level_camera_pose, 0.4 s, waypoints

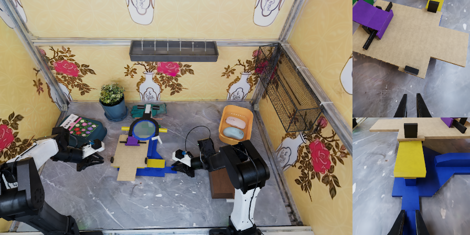R 3 867 428, -89 45 4, 5 0 100, 14. L -322 799 425, 67 71 20, 28 1 -96, 13. Camera 902, 1 76 65, 100 -1 0
R501717357411545504505500600014 L419700356567571520528501404013

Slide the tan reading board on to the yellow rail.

R501717357411545504505500600005 L418701359581545537540504408000
